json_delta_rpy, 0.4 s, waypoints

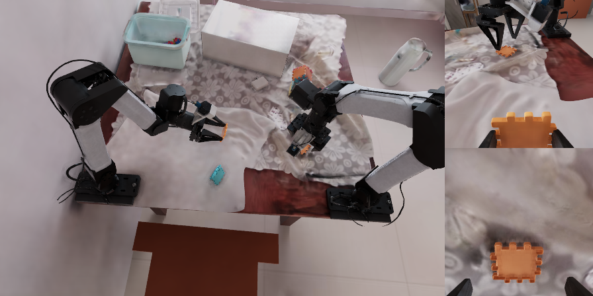R 185 -229 39, -1 2 -100, 62 79 0, 80. L 182 51 78, -12 -95 -27, -99 13 0, 50. Camera -247 24 819, 45 2 -89, 7 -100 1

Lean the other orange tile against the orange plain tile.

{"right": {"position": {"x": 4.3, "y": 3.9, "z": -18.4}, "rotation": {"roll": 1.6, "pitch": -1.2, "yaw": -0.5}, "grip": 0.78}, "left": {"position": {"x": 0.5, "y": 0.0, "z": -0.2}, "rotation": {"roll": 0.1, "pitch": 0.1, "yaw": 0.2}, "grip": 0.46}}
